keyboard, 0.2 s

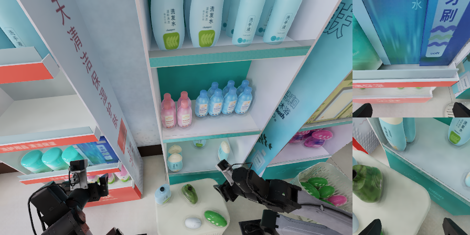R 174 696 263, -46 73 51, 75 2 66, 73. L -329 576 235, -9 55 83, 99 1 11, 92. Camera 884, -2 73 68, 100 3 0

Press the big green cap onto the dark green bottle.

R> a8 f2 s21 k3 q4 l3
